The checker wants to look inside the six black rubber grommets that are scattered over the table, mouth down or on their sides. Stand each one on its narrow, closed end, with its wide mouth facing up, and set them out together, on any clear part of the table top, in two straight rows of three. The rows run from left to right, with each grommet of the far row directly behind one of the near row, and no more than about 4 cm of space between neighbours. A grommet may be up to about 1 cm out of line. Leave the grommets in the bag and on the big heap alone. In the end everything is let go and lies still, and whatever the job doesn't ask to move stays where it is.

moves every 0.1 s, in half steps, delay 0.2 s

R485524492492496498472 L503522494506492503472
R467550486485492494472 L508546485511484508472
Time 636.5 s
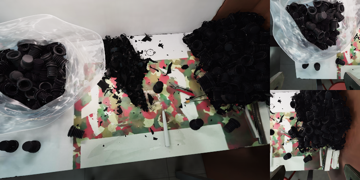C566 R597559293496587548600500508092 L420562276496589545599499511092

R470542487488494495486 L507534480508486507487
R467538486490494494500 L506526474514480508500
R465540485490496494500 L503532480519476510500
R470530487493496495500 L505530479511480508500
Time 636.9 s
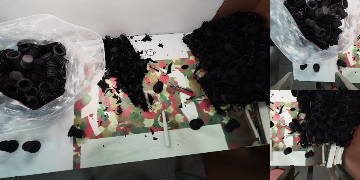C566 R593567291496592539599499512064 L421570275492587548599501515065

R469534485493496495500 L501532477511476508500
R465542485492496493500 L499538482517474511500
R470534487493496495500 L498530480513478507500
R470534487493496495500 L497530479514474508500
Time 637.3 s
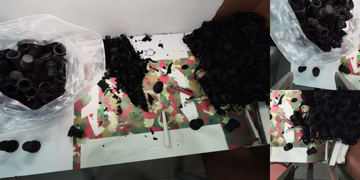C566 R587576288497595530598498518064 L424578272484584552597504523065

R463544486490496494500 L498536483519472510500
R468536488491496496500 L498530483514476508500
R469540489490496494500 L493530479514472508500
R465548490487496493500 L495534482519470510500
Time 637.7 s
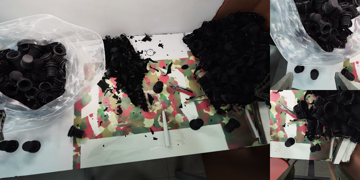C566 R581584285498597522597497522064 L425587268476580555594506533065

R456562485482492492500 L498550476520468512500
R456566485479492491500 L494550476523464513500
R458560486479492491500 L490546478524462514500
R460558485479494491500 L488542477526460513500
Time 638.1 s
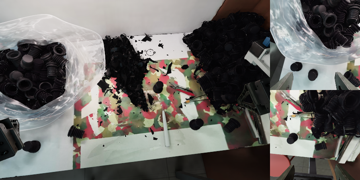C566 R575593282502599511596495529064 L428597265466575558591509542065

R461554487482492492500 L487536480528458514500
R463552486482492492500 L488532482530458513500
R463550486480492493500 L487524484534458513500
R466548487480492493500 L486522487536458512500
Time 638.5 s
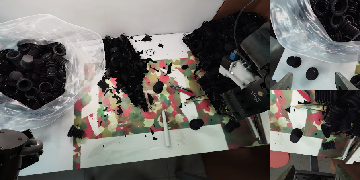C566 R569601280506600500594495534064 L430606261456568558585511552065

R466546487480490493500 L487520489536458512500
R465542485478490494500 L491518491538460511500
R466538487478490494500 L491516491538462511500
R465534490479490495500 L491514491538464511500
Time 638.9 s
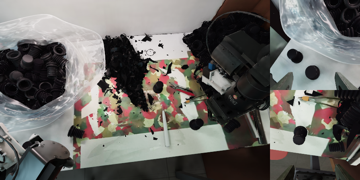C566 R565610277512598488591494540064 L430613258442560555575512565065

R464526492480490497500 L489510497540466510500
R464518497484490500500 L490506503541470508500
R467508502489492501500 L492496507536478503500
R471506502490492503500 L494492510533482502500
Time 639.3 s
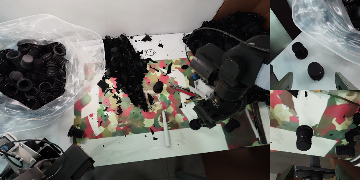C566 R562617275519595475589494545064 L428620256427548549560511579065

R474504503490492503500 L498492513530484504500
R474508503488490502500 L499494514526484506500
R477504503490492503500 L505490518524490503500
R478504505490490503500 L511484524524496498500
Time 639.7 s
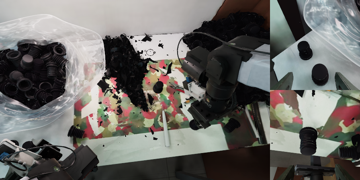C566 R561619274522593470588495547064 L426621254421542545553509584065

R481504503488488502500 L511482521520500498500
R481506506488488502500 L511482521513500500500
R481504503491492505500 L511484521512502500500
R481498506497494506500 L511484521510502501500
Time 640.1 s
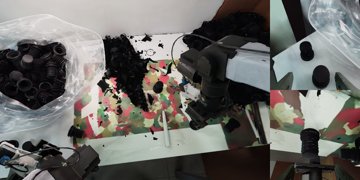C566 R561621274525590464586496551064 L426621255420540545550504586065

R481494506499496507500 L508488514507502501500
R482494505501496506500 L505492509
R482494505500496504500 L502496504
R484494504500496504500
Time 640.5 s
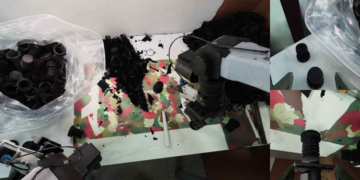C566 R560621274525589463585498552064 L427620257420538547551500586065

R486496503
R491500500
R496500500
hold
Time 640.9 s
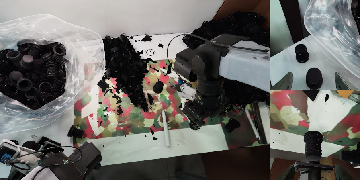C566 R559621275524590463585499553064 L427619257420538547551500586065

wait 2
R501512497 L492516502500500500507
R503522496 L484530504500500500507
R504528495 L477534499
R506534490 L466534487486502512500
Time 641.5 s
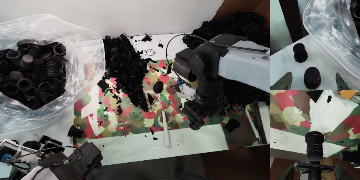C566 R558621276523590464585499553064 L428622260423539550551492586071

R508534486494500497500 L468530488484502513500
R508532486494500497500 L473528488484502513500
R509530488 L474524485484502513500
R509524488 L475520484486502512500
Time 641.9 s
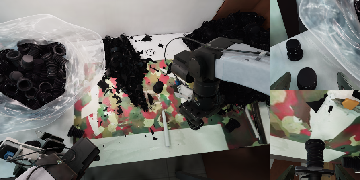C566 R558625276524590464585499553064 L426625261422539550551493586071

R509522488496502497486 L475520484488500511493
R509524488496502497486 L476522486488500511493
R509526488496502497493 L475522484488500511500
R509524488 L477518483490500510500
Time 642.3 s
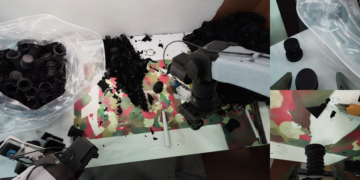C566 R558627276523590464584500553050 L425628261422539549552494586065

R511518487 L479512482489500508500
R511514487 L481510481489500508500
R509512488 L483508482490500507500
R509510488 L484508484492500507500
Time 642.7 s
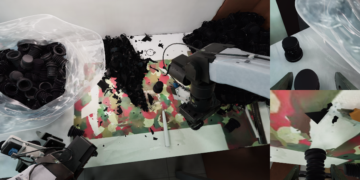C566 R558629276524590463584500553050 L424629261422539549552497585065

R509510488 L484508484494498506500
R507508492 L486506487494498506500
R504504495 L493504492
L495502496
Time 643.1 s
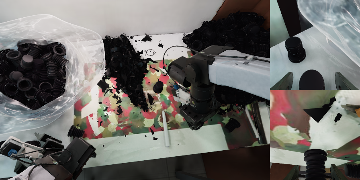C566 R559630274524589462585500553050 L423630260421538548552500586065

hold
hold
hold
hold
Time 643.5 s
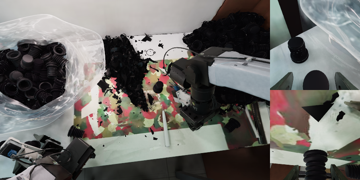C566 R559630274524589462585500553050 L422630259420538547551501586065

R501498502502500499468 L500500500500500500460
R501498502502500499468 L500500500500500500460
R501498502502500499485 L500500500500500500475
R501498502501500502491 L500500500500500500490
R501498502500500500491 L500500500500500500491
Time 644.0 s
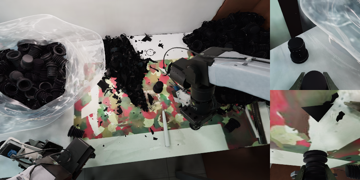C566 R559630274525589462585500553028 L422630259420538547552501586028

R501498502500500500491 L500500500500500500491
R497476506 L508480498
R494456510 L517458498
R492432511 L535434501510500493490
R491418516507500505490 L556420511523500483490
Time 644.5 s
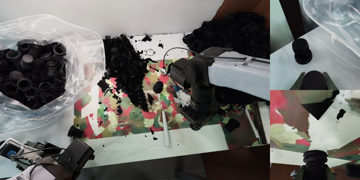C566 R560627273526587459585500553028 L421626255418536544551514585028

R492436514510500506490 L547448511527498478490
R489456517513500507490 L534480513527494474490
R491474516510500506490 L521496509520494478490
R493480513507500505490 L518496508512496484490
